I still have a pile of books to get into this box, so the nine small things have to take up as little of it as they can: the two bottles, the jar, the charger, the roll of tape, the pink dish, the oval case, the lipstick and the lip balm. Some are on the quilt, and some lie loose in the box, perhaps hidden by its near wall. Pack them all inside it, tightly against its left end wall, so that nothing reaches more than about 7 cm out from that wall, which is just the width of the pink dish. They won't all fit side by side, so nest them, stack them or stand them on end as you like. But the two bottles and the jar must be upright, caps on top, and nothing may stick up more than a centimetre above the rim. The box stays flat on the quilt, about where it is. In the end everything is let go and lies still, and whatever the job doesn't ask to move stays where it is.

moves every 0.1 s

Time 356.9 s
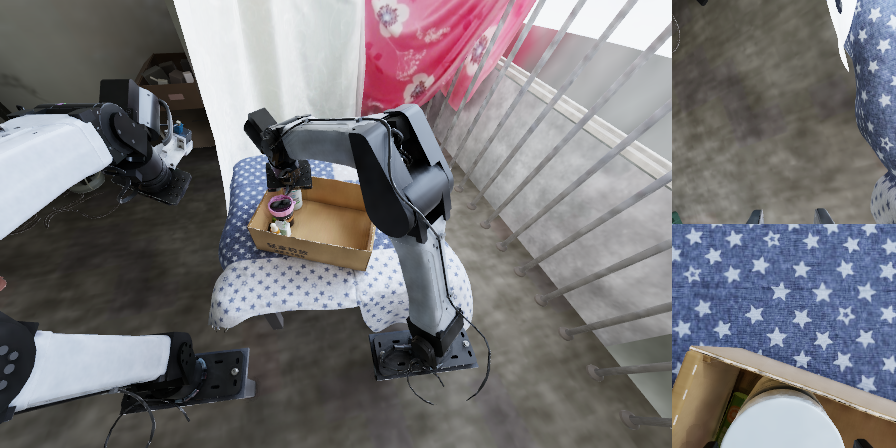C554 R477625366495588548599499512064 L416604335468586540591540486027

R500471473497499503500
R498452469495499504500
R498436466492500504500
R498429464489500503500
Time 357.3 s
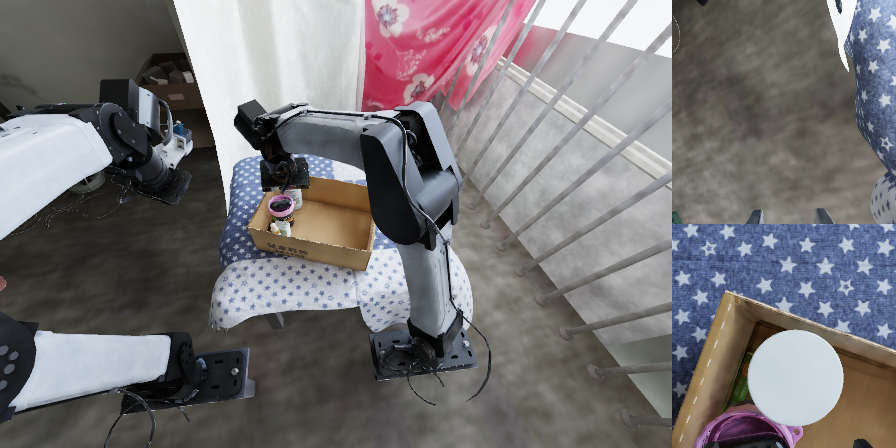C554 R475616359495590543599500513064 L416604335468586540591540486027

R503435461491501501500
R508446457492501498500
R512469463493501497500
R512481475495501498500
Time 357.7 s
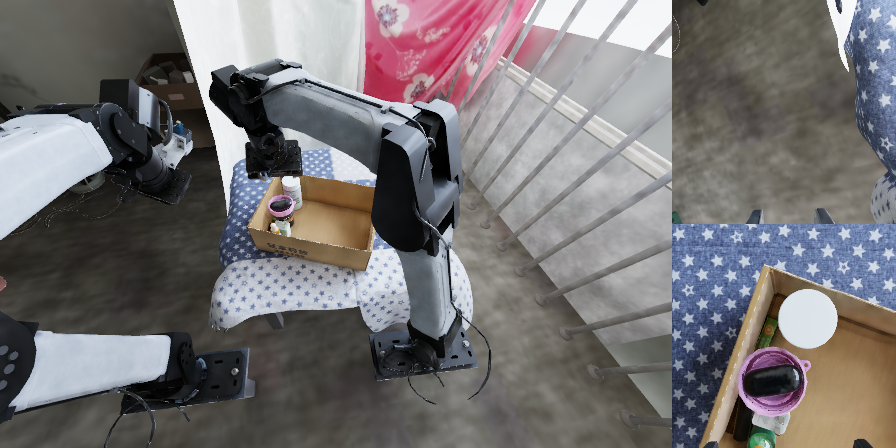C554 R473603351495592539599500513064 L416604335468586540591540486027

R512487487497501499500
R509487493
R506486495
R505485497
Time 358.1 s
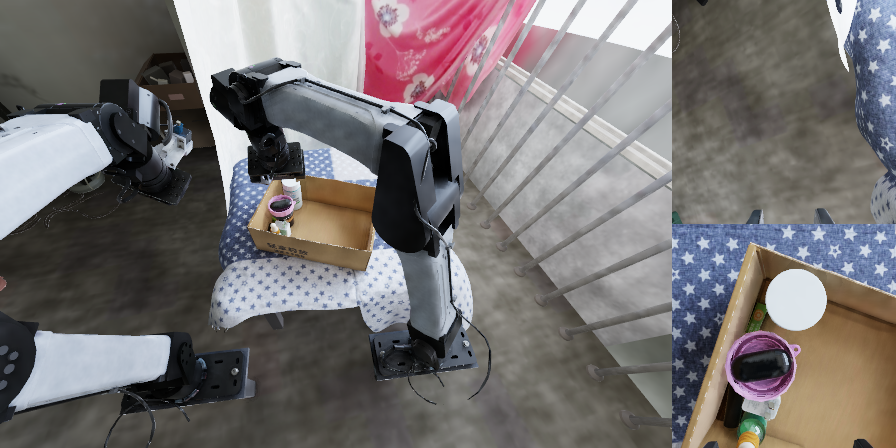C554 R476603348498593536599497512064 L416604335468586540591540486027

R503486498501500503500
R501488498501500503500
R499493499
hold
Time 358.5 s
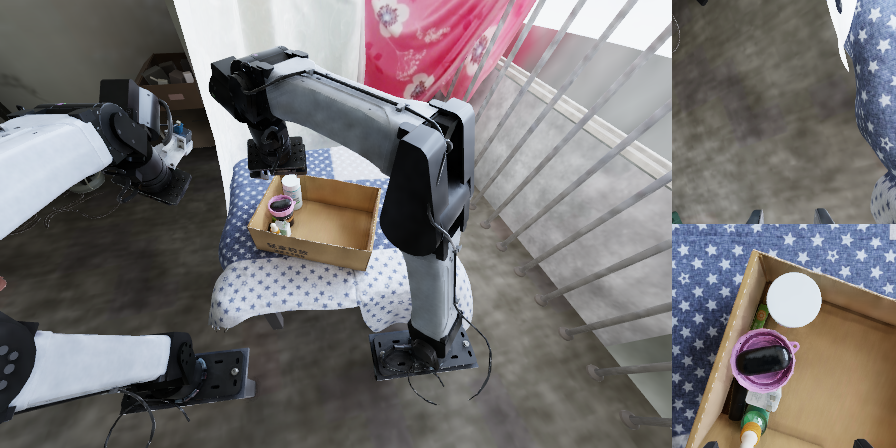C554 R476599347496593537599499512064 L416604335468586540591540486027

R499503500
R499503500
R499503500
R500503500
R500503500
R500503501
R500503500
R500503500
R500503500
R500503500
R500503500
R500503500
R500503501
R500503501
R500503500
R500503500
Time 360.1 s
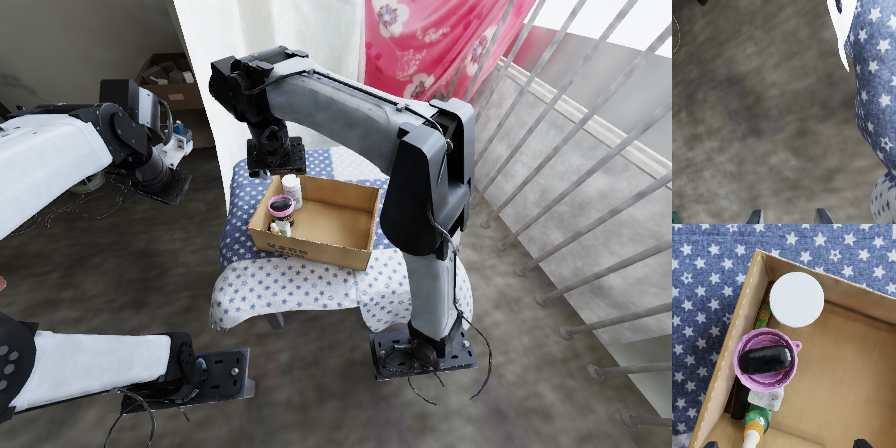C554 R476599347495593537599500513064 L416604335468586540591540486027

R500502500
hold
hold
hold
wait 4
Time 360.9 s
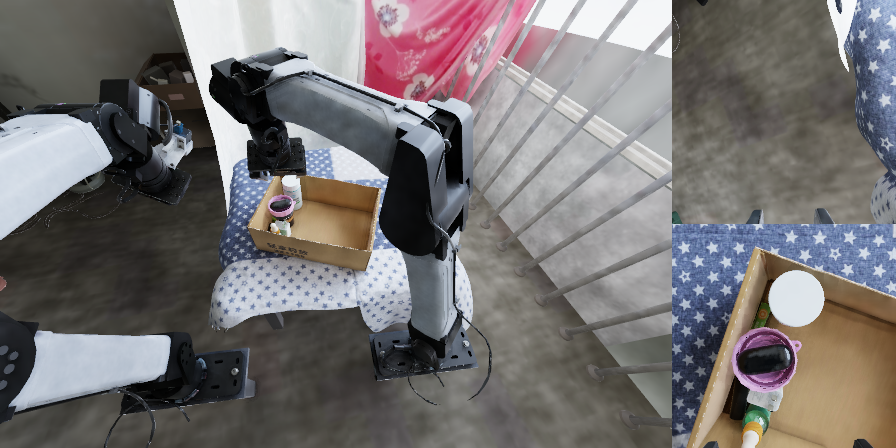C554 R476600347496593537599500513064 L416604335468586540591540486027

hold
hold
hold
hold
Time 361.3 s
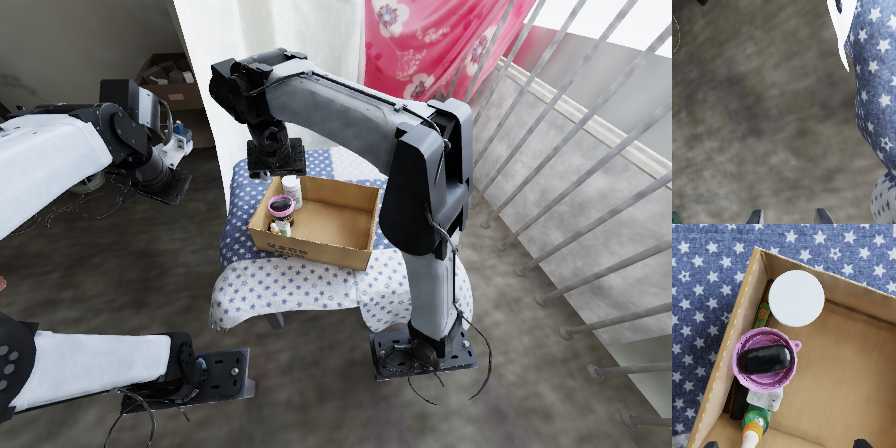C554 R476600347496593537599500513064 L416604335468586540591540486027

done
